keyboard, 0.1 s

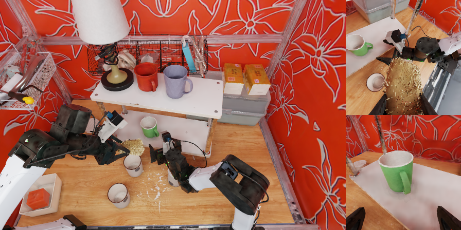R -60 756 475, -44 21 87, 90 8 44, 94. L -163 553 329, 66 68 32, 59 -21 -78, 40. Camera 882, -1 76 64, 100 1 0

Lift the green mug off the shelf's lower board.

R> a1 f1 w3 L> x10
